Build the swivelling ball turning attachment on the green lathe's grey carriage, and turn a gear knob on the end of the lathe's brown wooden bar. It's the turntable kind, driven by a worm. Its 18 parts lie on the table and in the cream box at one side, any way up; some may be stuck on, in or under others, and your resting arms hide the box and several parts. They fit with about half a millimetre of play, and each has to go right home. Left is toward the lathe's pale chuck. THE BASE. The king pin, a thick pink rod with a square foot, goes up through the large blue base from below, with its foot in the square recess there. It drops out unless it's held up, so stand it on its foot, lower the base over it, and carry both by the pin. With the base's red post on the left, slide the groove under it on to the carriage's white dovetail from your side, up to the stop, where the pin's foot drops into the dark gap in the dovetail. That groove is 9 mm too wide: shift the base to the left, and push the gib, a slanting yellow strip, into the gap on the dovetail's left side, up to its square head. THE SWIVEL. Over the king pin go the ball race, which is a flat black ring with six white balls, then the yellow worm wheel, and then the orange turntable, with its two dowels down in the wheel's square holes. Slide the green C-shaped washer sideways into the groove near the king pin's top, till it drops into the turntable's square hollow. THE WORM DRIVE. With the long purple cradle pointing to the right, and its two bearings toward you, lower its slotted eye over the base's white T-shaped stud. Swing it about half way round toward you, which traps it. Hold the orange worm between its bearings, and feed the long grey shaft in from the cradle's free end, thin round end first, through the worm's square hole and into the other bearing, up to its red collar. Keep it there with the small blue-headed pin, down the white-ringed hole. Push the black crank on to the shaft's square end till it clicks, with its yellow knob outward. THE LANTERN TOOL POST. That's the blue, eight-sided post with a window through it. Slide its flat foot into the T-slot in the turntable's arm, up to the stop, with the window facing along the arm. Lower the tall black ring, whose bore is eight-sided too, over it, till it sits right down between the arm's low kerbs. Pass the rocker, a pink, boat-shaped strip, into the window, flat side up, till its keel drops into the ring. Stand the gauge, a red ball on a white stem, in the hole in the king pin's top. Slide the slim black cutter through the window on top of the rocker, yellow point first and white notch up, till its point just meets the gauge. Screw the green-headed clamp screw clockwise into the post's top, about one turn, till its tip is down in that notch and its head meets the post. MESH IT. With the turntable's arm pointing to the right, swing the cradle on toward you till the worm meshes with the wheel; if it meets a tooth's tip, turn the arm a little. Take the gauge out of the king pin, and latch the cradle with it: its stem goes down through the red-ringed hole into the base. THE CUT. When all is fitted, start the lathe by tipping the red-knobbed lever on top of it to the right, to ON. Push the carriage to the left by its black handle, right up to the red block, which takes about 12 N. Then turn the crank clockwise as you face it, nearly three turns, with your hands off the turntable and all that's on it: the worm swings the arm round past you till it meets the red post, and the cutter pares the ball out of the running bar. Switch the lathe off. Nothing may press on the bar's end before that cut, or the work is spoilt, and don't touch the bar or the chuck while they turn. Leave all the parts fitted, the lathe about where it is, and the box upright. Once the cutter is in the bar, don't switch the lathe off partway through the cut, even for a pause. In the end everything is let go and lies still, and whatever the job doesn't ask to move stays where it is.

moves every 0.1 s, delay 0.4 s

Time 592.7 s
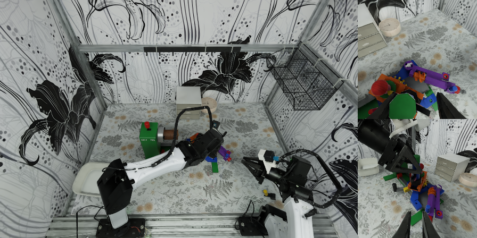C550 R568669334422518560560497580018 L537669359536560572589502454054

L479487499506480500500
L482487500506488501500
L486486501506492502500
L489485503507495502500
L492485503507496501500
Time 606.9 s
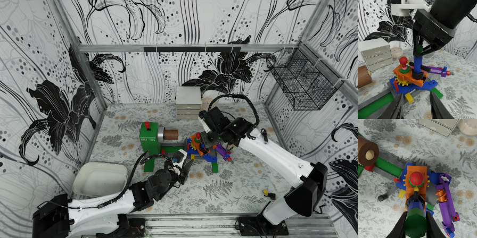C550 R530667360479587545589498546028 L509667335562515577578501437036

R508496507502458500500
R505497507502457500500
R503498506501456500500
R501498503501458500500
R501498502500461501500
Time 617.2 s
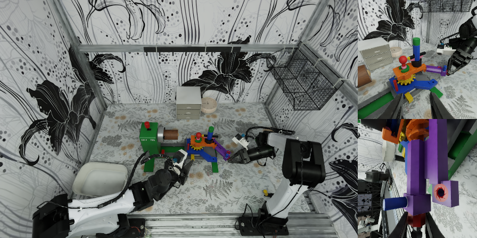C550 R562699347412548493542583537023 L509667335563515576577501437036

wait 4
R498500499500502500490
R495500498500504500490
R494499498500505500490
R492499498499506500490
R491499498499506501490
R492499499499506501490
R492499499499506501490
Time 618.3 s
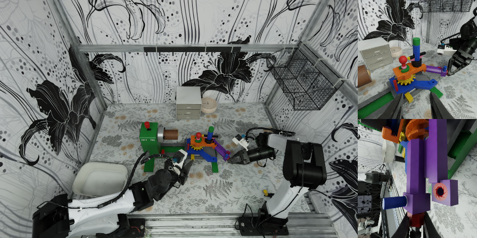C550 R562699347412548495543583536020 L509667335563515576577501437036

R491499499499507501490
R491499499499506501490
R491499499499506501490
R491499500499507502490
R492500500499506502490
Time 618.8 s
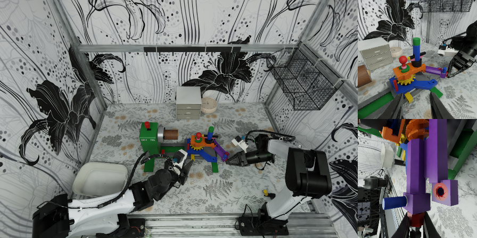C550 R559699345412548502546582533020 L509667335563515576577501437036

R491499500499506502490
R491499501499506501490
R491499501499506501490
R491499501499507501490
R491500502500507500490
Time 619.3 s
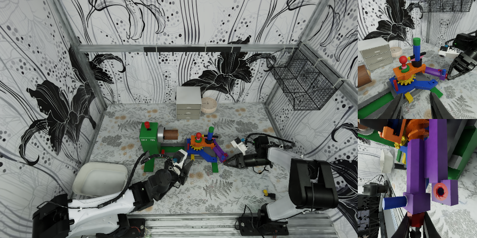C550 R556699344413548509549582529020 L509667335563515576577501437036

R491500502500506500490
R491500502500506500490
R491500502500506500490
R491500502500506500490
R491500502500507500490
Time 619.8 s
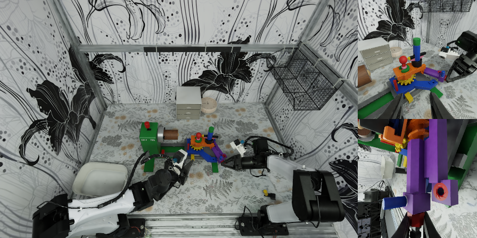C550 R553699343413548516550583524020 L509667335563515576577501437036

R491500501500507500490
R491500502500506500490
R491500502500506501490
R491500502500507501490
R491500503500507501490
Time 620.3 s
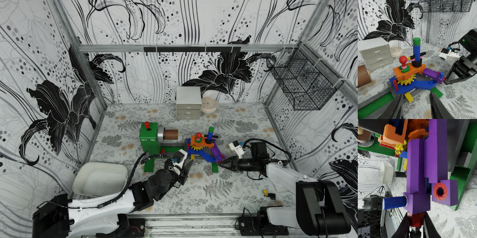C550 R550699342415548521552583521020 L509667335563515576577501437036

R491499503500507500490
R490499503500507501490
R491500503500507500490
R491500503500507501490
R491499504500507501490
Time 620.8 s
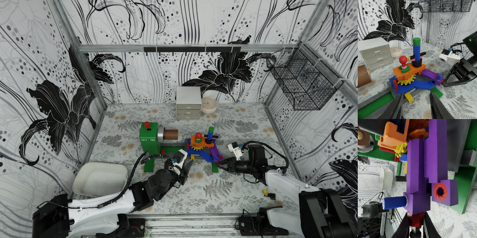C550 R546699342417548529553583516020 L509667335563515576577501437036

R491500504500507501490
R491500503500507500490
R490500503501508500490
R491500503501507500490
R491500504501507501490
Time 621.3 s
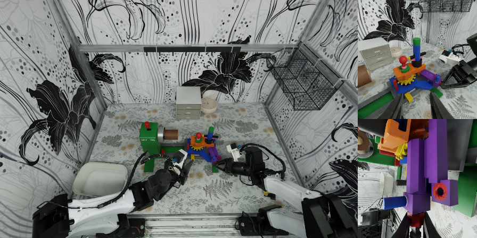C550 R543699341419548535554583512020 L509667335563515576577501437036

R491499504500507501490
R491499504500507501490
R491499505501508501490
R490500505501508501490
R491500505501508501490
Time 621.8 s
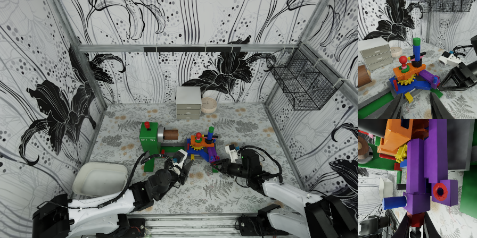C550 R540699341422548541555583508020 L509667335563515576577501437036

R491499505501508501490
R491499505501508501490
R491499505501507501490
R491500505501507501490
R490500505501508501490
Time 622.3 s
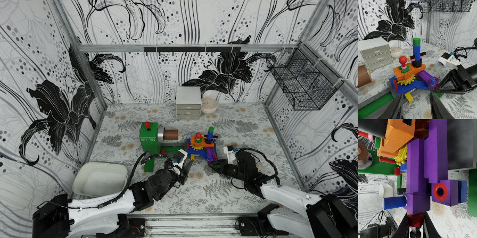C550 R537699342426548546556583504020 L509667335563515576577501437036

R491500505501507501490
R493499505501506501490
R500500500500500500490
hold
hold
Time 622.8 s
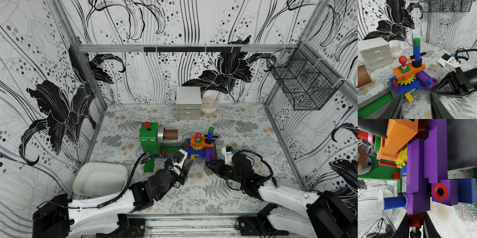C550 R534699342430549552557582499020 L509667335563515576577501437036

hold
hold
hold
R498501499500500500514
R499501500500500500511
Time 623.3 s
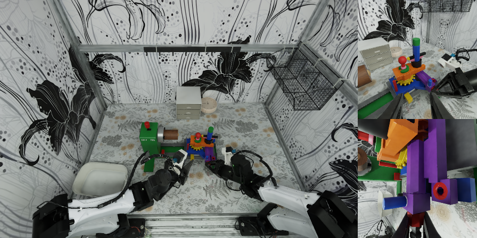C550 R533698342431549554557582499020 L509667335563515576577501437036

R499500500500501500508
R500498504
R501497506503503500500
R501496506503503500500
R505494503503503500500
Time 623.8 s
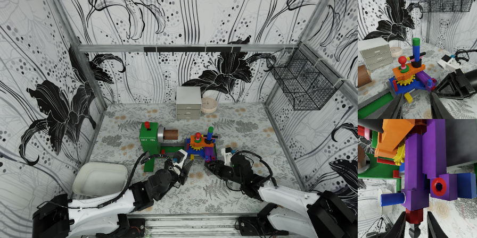C550 R533699341430550551557582498031 L509667335563515576577501437036

R508491499503502500500
R510490496
R509493497
R509498496
R509499497
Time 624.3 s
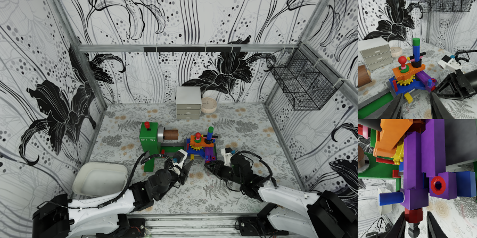C550 R533700341430550551557582498030 L509667335563515576577501437036

R510497496
R510497495
R510498494
R508501495
R505503496
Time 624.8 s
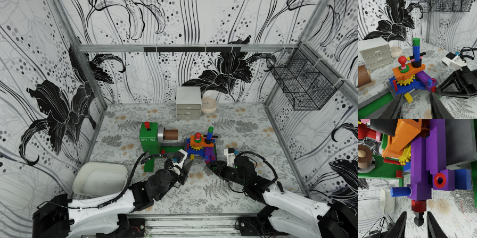C550 R535696339430548553556583499030 L509667335563515576577501437036

R504504498
R503503498
R503501499
R502501499
R502500500
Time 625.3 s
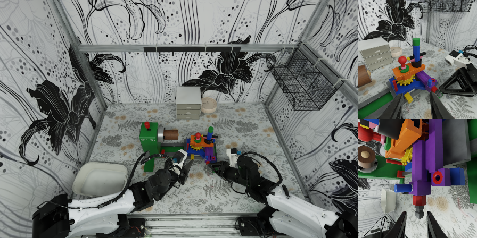C550 R537694338430548554556583499030 L509667335563515576577501437036

hold
hold
hold
hold
hold
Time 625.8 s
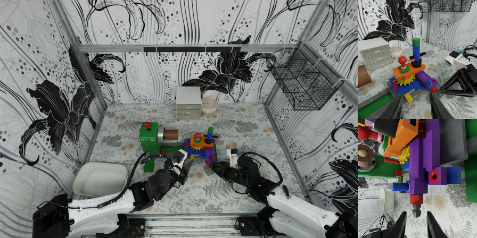C550 R538695338431549553557582499030 L509667335563515576577501437036

R500496498500500495500 L507501512498501511500
R501493496500500490500 L515501523497503521500
R504485491501500482500 L520503538492507532500
R507478487502500476500 L520511543487511540500
R515478477503499469500 L516522542479515542511
R525485470503499463500 L513531536473518542511
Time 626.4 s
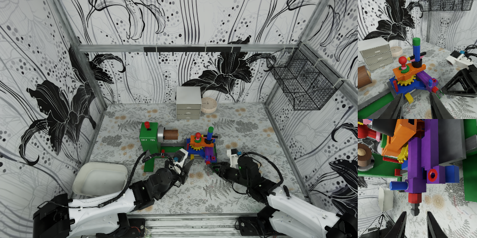C550 R538696337431551552559581499030 L510666337562518577577504437036

R536492462505497456500 L508537526468519537507
R544493459508496451500 L504539519465519533500
R547489464514495452500 L498539508465517526500
R549484472520494455500 L494537501466515521500
R547481485523496462500 L490535491469512516500
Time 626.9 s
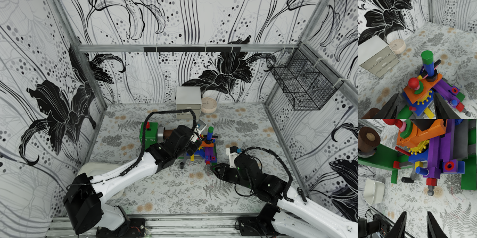C550 R538685331440562552575566508030 L519660359555546570569522431045

R542476495525497468500 L489530488473510513500
R533480504519501479500 L490525483480507509500
R524484508514504488500 L492519482485505506500
R517490510509506494500 L493515482490503505500
R511491508506505497500 L496511487493502503500
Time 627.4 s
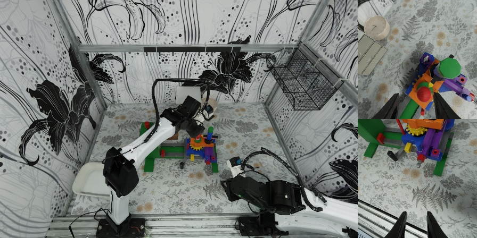C550 R548678313466576556593517533030 L522666374547579539551511415046

R507492506505504499500 L497509491494501502500
R505492505504503500500 L498508492495501502500
R503492504504503500500 L498507493496501502500
R501494503502502501500 L499506496497501501500
R500497501 L500505498
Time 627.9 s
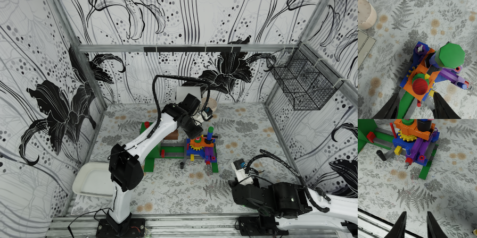C550 R554675314476573564593500536030 L520669371544585528547504412046

L501503500
L500502500
hold
hold
hold
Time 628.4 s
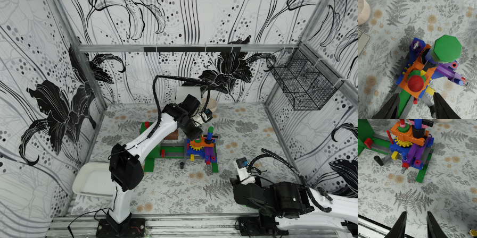C550 R555673315477570567595499533030 L520671369544587524546501411046

hold
L502507503
L505513505500500498500
L506517506
L506517506500500497500
L506512507
L506510506
L506508507
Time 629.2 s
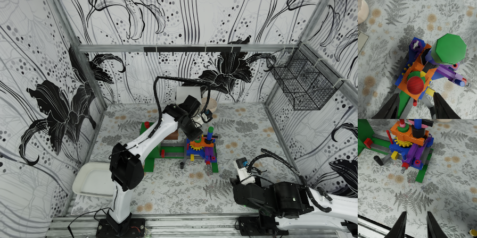C550 R555673315478570567595499533030 L520673369544587523546500411046

L506510506
L506512505
L506513504
L505510503
L504507502
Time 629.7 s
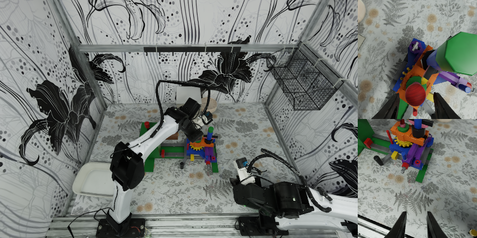C550 R555673315478570567595499533030 L522677371546586523545500411046

L503504501
L502504501
L502504500
L502504500
L501504500
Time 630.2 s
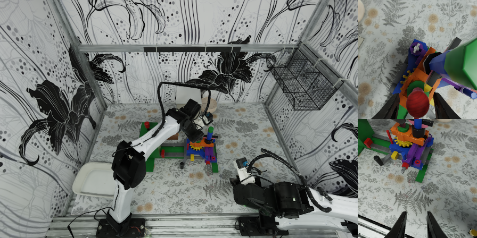C550 R555673315478570567595499533030 L523679372546586523545500411046

L501502501
hold
hold
hold
hold
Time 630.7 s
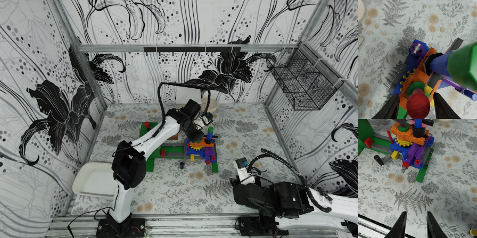C550 R555673315477571567594499533030 L523680372546586523545500411046

hold
L501499499
L501499498
L501499498500500500467
L501499498500500500467
L501499498500500500482
L500499498500500500486
L500499498500500500486
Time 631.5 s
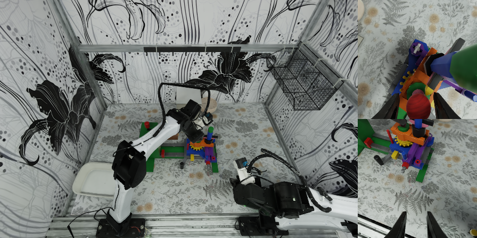C550 R555673315477571567594499533030 L523680372546586523546499411039

L500500498500500500486
L500494498
L500490498
L500475498
L501460498
L500463498
L500475498
L497494496
L496501495497500502490
